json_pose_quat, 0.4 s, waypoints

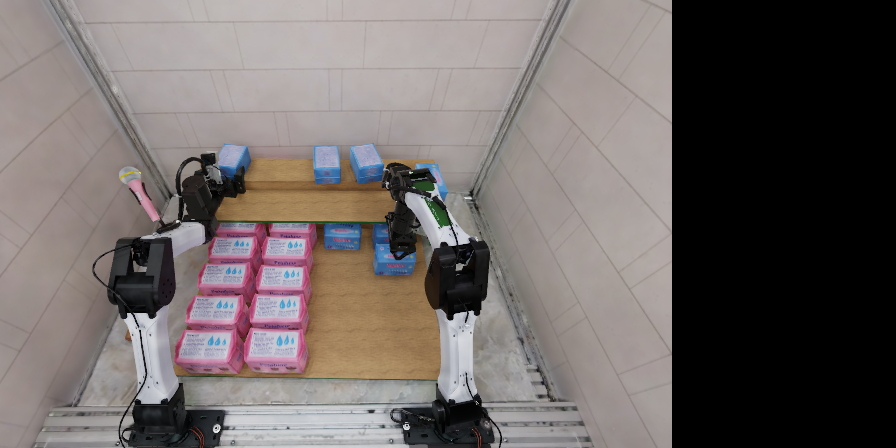R 419 -232 127, -2 1 -100, 100 -2 -2, 74. L 654 274 216, 99 -14 0, 14 99 0, 93. Camera -105 -59 860, 64 0 -77, -1 -100 -1
{"right": {"position": [0.419, -0.232, 0.127], "rotation": [0.010, -0.715, -0.699, 0.002], "gripper": 0.074}, "left": {"position": [0.654, 0.274, 0.216], "rotation": [0.705, 0.051, 0.705, -0.050], "gripper": 0.093}}

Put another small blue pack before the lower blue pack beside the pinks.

{"right": {"position": [0.422, -0.232, 0.125], "rotation": [0.008, -0.715, -0.700, 0.001], "gripper": 0.073}, "left": {"position": [0.654, 0.271, 0.210], "rotation": [0.699, 0.054, 0.711, -0.053]}}
